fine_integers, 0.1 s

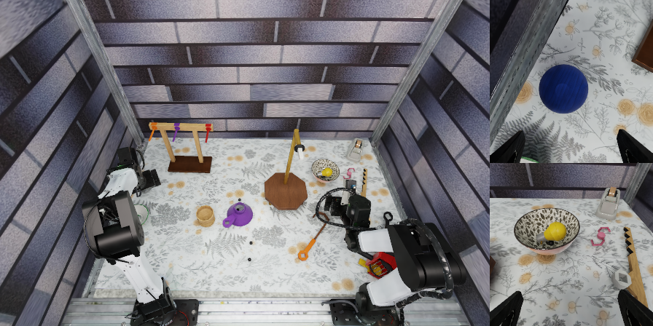R 380 -309 76, 91 -10 -40, -9 -99 4, 94. L 422 458 80, 42 18 -89, 43 -90 2, 89. Camera -120 59 893, 63 0 -78, 0 -100 0
37979,-30947,7561,25553,-802,16700,9400,42190,45822,8003,-28991,-6603,-7077,8885

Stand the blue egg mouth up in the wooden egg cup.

37983,-30951,7570,25549,-804,16704,9400,42969,47141,9035,-28394,-7033,-7660,8968
